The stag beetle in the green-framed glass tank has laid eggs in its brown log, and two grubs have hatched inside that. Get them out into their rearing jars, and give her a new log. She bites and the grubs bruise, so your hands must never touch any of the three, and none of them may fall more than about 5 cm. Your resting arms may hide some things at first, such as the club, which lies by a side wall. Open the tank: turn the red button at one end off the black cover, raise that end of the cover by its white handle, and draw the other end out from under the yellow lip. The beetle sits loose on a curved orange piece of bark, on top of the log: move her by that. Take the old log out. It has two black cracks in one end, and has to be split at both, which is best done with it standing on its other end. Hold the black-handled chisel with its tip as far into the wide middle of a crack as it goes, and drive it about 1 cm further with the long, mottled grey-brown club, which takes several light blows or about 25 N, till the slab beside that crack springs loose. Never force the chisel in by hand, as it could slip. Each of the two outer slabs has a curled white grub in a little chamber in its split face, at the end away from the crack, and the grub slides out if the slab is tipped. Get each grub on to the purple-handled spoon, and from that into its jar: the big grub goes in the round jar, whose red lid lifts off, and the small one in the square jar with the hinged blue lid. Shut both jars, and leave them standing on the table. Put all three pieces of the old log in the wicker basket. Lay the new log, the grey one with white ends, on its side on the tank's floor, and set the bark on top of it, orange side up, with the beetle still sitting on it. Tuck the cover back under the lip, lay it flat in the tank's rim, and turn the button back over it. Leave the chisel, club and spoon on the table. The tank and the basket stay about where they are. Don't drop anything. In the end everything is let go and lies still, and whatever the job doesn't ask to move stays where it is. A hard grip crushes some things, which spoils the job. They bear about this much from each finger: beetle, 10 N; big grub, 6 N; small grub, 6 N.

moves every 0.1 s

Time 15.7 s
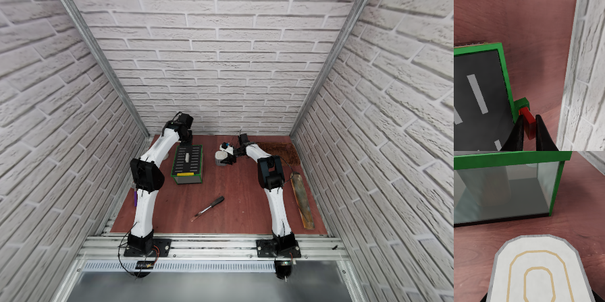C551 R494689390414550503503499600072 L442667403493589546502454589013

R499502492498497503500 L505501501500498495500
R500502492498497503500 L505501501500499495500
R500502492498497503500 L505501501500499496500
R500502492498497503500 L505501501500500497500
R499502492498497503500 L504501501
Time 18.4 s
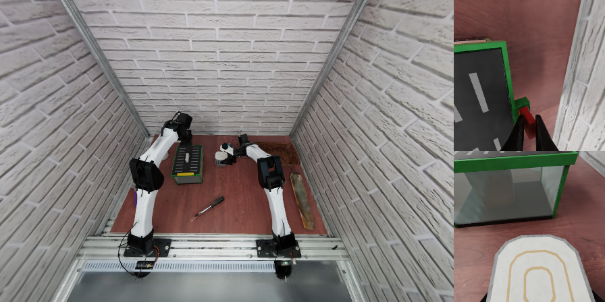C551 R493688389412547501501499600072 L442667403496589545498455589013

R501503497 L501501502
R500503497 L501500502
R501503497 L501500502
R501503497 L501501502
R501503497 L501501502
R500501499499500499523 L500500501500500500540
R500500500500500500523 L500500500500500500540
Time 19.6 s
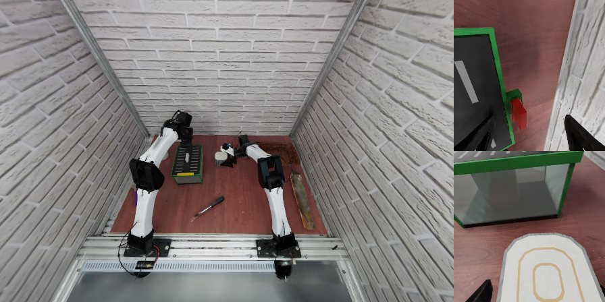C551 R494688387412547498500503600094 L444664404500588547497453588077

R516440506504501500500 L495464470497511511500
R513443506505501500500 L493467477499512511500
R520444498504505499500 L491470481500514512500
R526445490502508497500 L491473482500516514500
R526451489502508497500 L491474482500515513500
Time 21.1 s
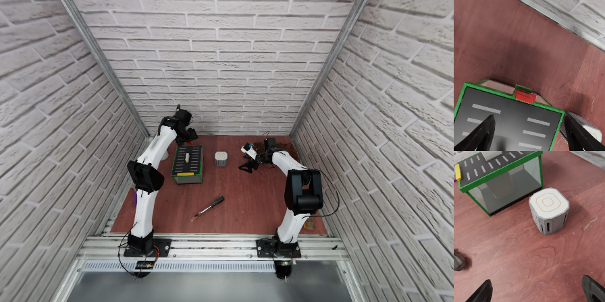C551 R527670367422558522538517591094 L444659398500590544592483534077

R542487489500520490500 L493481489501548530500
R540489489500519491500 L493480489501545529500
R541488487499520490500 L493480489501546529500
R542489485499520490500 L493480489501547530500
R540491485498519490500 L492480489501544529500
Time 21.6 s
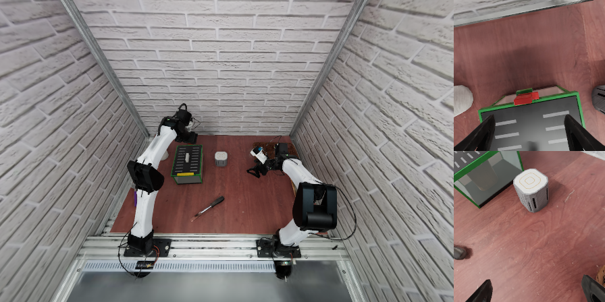C551 R540669360432565534557518580094 L443659399500590545598510481077

R542492483497519490500 L492480489501546529500
R543493482496519490500 L492480489501548530500
R541495481496519491500 L493480489501545529500
R542495479496519490500 L493480489501546529500
R543495478496519490500 L492481489501547530500
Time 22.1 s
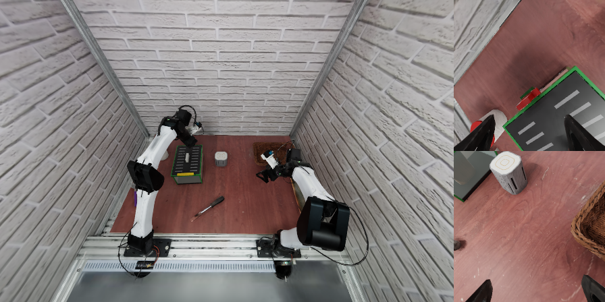C551 R553669353443571541572518567094 L443658399499590544572531438077

R541494480496518490500 L492480489501544529500
R542495478495519490500 L493481487500536522500
R543496476495519490500 L493481485500527516500
R541497476495518491500 L493481484500520511500
R542496475494519490500 L492481483499517508500
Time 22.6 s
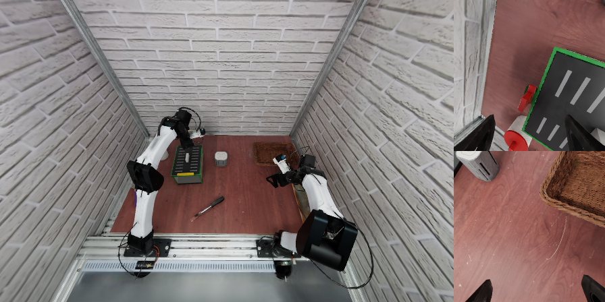C551 R569668344459578547586517548094 L443659398500590543531541414077

R542496475494519490500 L493480483500516506500
R540496475494518490500 L494480483500514505500
R541497474494518490500 L493482477497513500500
R542497472493518490500 L492482473495511494500
R540498473494517490500 L491484471494510492500
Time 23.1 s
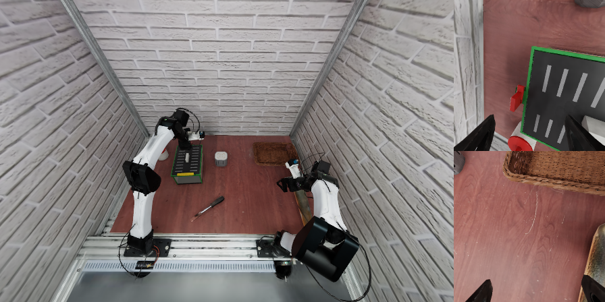C551 R583668335474584548595514527094 L444658394509592538519536409077

R540497472493517490500 L492485467492509490500
R541496472493517489500 L496485465492510488500
R539496473493516489500 L499487465492510488500
R539494474494515488500 L499487465491510489500
R536492477495514488500 L499486467492509490500
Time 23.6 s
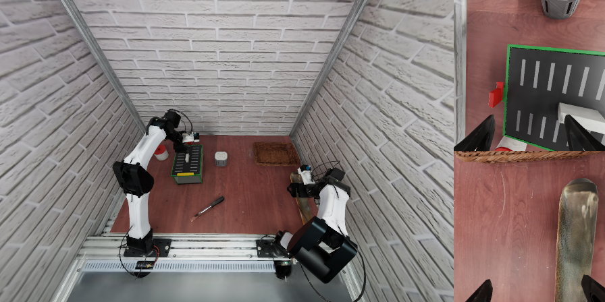C551 R596670326487589544599511506094 L443659387526593528516524404077

R534491480496512489500 L499487468493509491500
R530490483496510489500 L499487469494508492500
R526489486497508490500 L498486472495507494500
R520488491498506490500 L498485473495507494500
R516487495499504491500 L497486473495506494500
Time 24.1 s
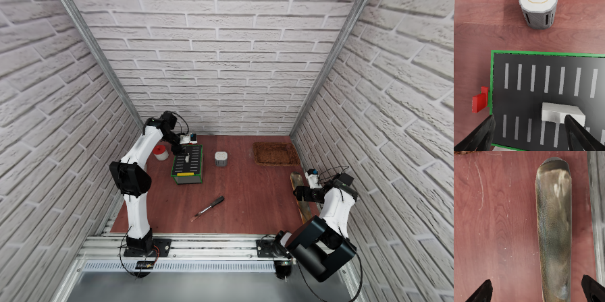C551 R602671320494591541600509496094 L443659382537591519512516402077

R513487498500503491500 L497487472495506494500
R512486498500502492500 L497487472495506494500
R512486499501502492500 L498486472495506494500
R512486499501502492500 L498485473496506494500
R513486499501502492500 L497486474496505496500
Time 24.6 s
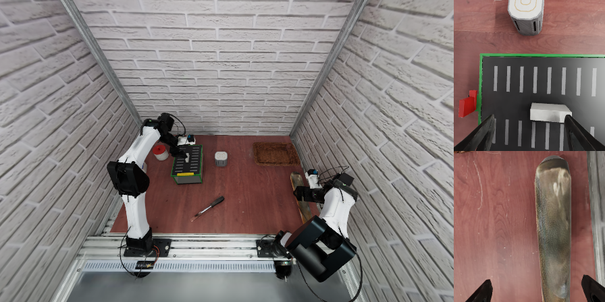C551 R602671320494591540600508496094 L443660379545588514510511401077

R512487499501502492500 L497485477497504497500
R512487499501502492500 L498485480498503499500
R512487499501502492500 L498485481499503500500
R512487499501502492500 L497486482
R512487499501502492500 L497486482
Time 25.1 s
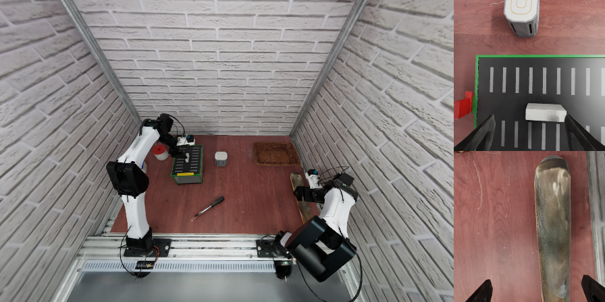C551 R602671320494591540600508496094 L443660378547587512508509401077

R512486499501502492500 L497486483
R512486499501502492500 L497486483
R511487500501502492500 L497485483
R509489499501502493500 L497485483
R509490499500502493500 L497485483
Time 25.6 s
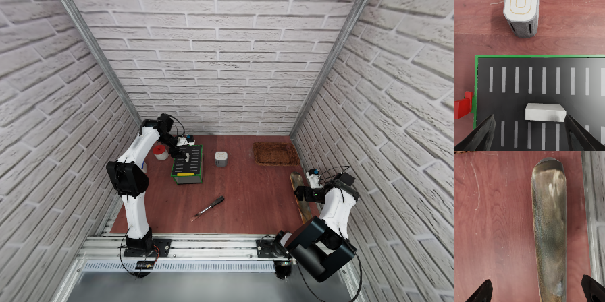C551 R603670320496591540600506495094 L443660378547587512508509401077

R508490500501501494500 L497485483
R508490500501501494500 L497485483
R508490500501501494500 L497487485
R508490500501501494500 L498493489
R508490500501501494500 L498500494
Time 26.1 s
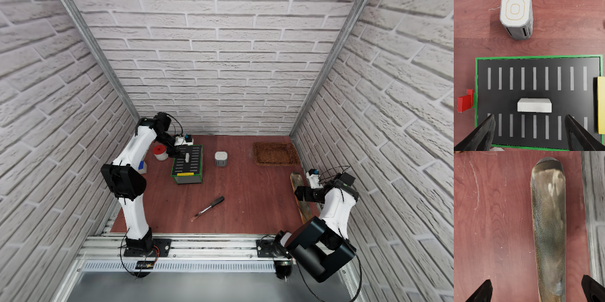C551 R603670320496591540600506495094 L443655374547587512506510401077

R508490500501501494500 L499505498
R508490500501501494500 L499505501
R507491500501501495500 L499505502
R505494500501501496500 L499505502
R503497500 L499505502
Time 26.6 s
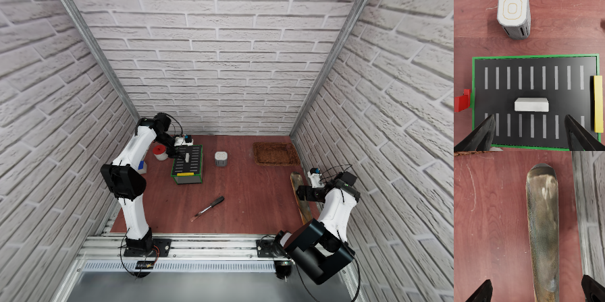C551 R605668320501591541600502495094 L443655373547588511506509401077

L499505502
L499505502
L499505502
L500504502
L500504503
L499504503
R501500501 L500514503498499500500
R500500500 L500522503497499500500
L501526504496499501500
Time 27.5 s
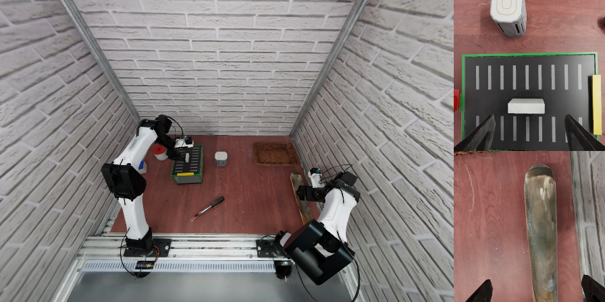C551 R605667320502591541600500495094 L443658371547588507506505400077

L501518506
R499502500 L502516508499499501500
R499502500 L502519507497499501500
R499502499 L503521506496499502500
R499502499 L503523506495499502500
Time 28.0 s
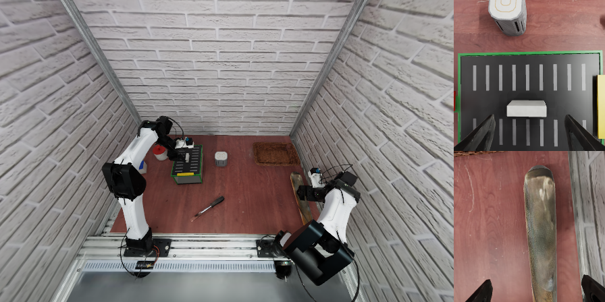C551 R605667320502591542600500495094 L443660372547588507506505400077

R498502499 L503526506494499502500
R498502499 L502528507494499502500
R498502499 L503528506493499503500
R498502499 L503524506494499502500
R498503499 L502520506496499502500
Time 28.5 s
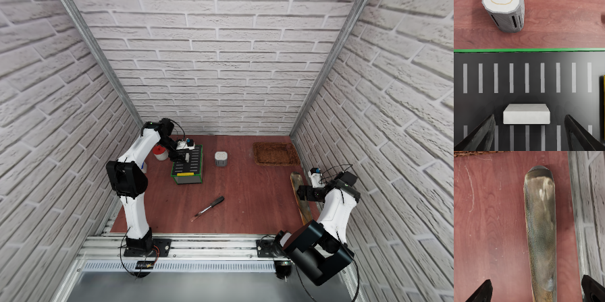C551 R605667320502591542600500495094 L443664372546588504506501400077

R499503499 L502516505497499502500
R499503499 L502513505497499502500
R498503499 L502513505497499502500
R499503499 L502513505497499502500
R499503499 L502514505497499502500
R499503499 L502514505497499502500
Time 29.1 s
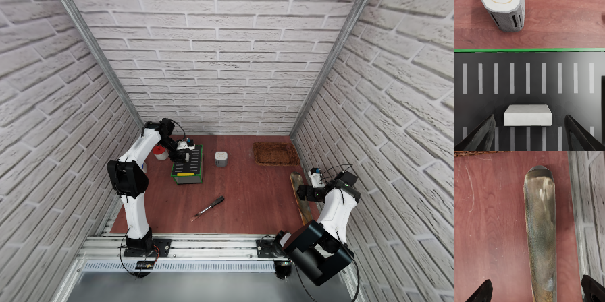C551 R605667320502591542600500495094 L443665373546589503506501400077

R499503499 L502513504497499502500
R499503499 L501510503
R499503499 L501509503
R498503499 L501509503
R498503499 L501509503
R499503499 L501509503
R499502499 L501509503
R499502499 L501509503
R499502500 L500509503
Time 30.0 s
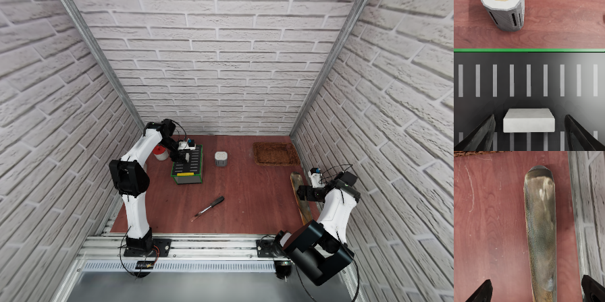C551 R605667320502591542600500495094 L444667373546589502506499400077

R499502499 L499506502
R499502499 L499503502
R499502499
R499502499
R499502499 L499500501501500501460
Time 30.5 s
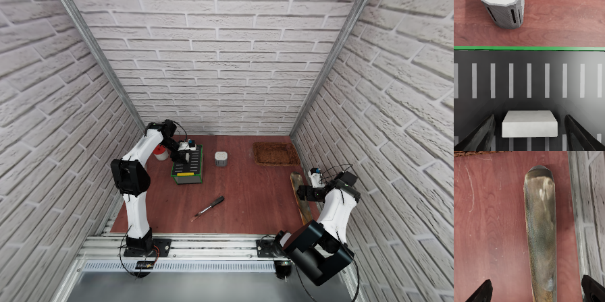C551 R605667320502591542600500495094 L443668373545589501507498400068

R499502500 L499500501501500501460
R499502500 L500500501501500500460
R499502500 L500500501501500500460
R499502499 L500500501501500500460
R499502499 L500500501501500500460
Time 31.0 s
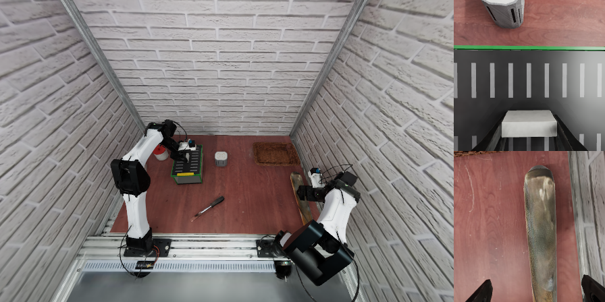C551 R605667320502591542600500495094 L443668373545589501507498400050

R499501500 L500500501
R500500500 L500500501
L500494500506500500490
L500489498511500500490
L500484496515500499490
L500479497518501500490
L500482498514501500490
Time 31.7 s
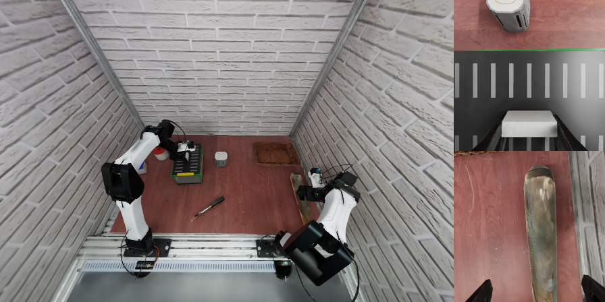C551 R605667320502591542600500495094 L444665372545588513507511401050

L500485499510501500490
L500488501507501500490
L499488500506501500490
L499488505506501500490
R501498501 L499487509506501500490
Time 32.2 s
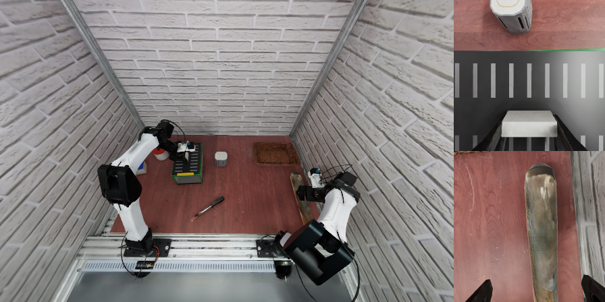C551 R605668320502591541600501495094 L444664372545588516507514401050

R501498501 L499487512506501500490
R501498501 L499487512506501499490
R501497501 L499489512505501499490
R501497501 L499491512504501499490
R501497501 L500491513504501499490
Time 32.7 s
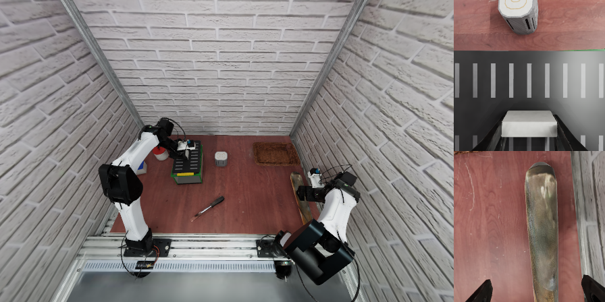C551 R605668319501591541600501495094 L443663375545588518507517402050

R502497501 L499491513504501499490
R502497502 L499491510504501499490
R501497502 L499492508504501499490
R501498502 L500492506503501499490
R501498501 L500492505503501498490
